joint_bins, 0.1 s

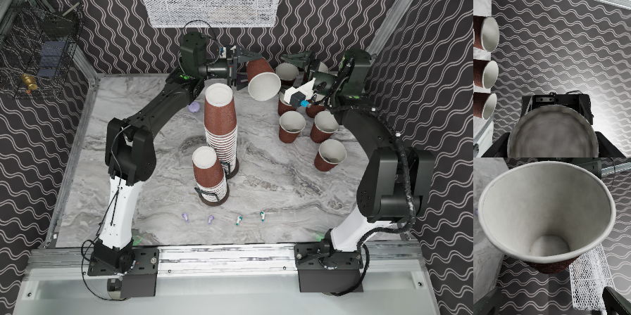R joints -1 101 75 13 -64 -89, 465 -170 298, 47 88 -11, 24 -1 97, 90. L joints -26 138 123 12 62 -100, 498 -98 286, 6 -100 -5, 22 -3 97, 66. Camera -46 -25 830, 43 -1 -90, -2 -100 0

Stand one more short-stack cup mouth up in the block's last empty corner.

137 128 127 130 136 131 254 128 128 128 128 128 128 180
